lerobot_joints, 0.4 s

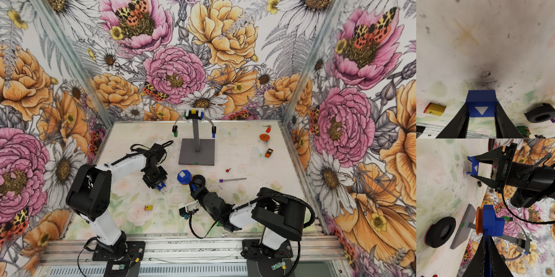R joints 64 92 22 57 25 -97, 234 9 120, 78 60 -20, 1 30 95, 7. L joints -21 102 65 -54 5 -62, 278 176 37, -3 -9 -100, 65 -76 5, 38. Camera -140 -58 887, 64 -1 -77, -1 -100 0
{"right_j1.pos": 63.6, "right_j2.pos": 91.8, "right_j3.pos": 21.7, "right_j4.pos": 56.6, "right_j5.pos": 24.9, "right_j6.pos": -96.8, "right_grip.pos": 8, "left_j1.pos": -21.3, "left_j2.pos": 101.7, "left_j3.pos": 64.9, "left_j4.pos": -53.6, "left_j5.pos": 5.4, "left_j6.pos": -61.9, "left_grip.pos": 39}

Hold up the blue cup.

{"right_j1.pos": 63.6, "right_j2.pos": 91.4, "right_j3.pos": 21.7, "right_j4.pos": 57.0, "right_j5.pos": 24.4, "right_j6.pos": -96.8, "right_grip.pos": 0, "left_j1.pos": -20.5, "left_j2.pos": 103.9, "left_j3.pos": 64.0, "left_j4.pos": -51.1, "left_j5.pos": 2.2, "left_j6.pos": -60.6, "left_grip.pos": 0}
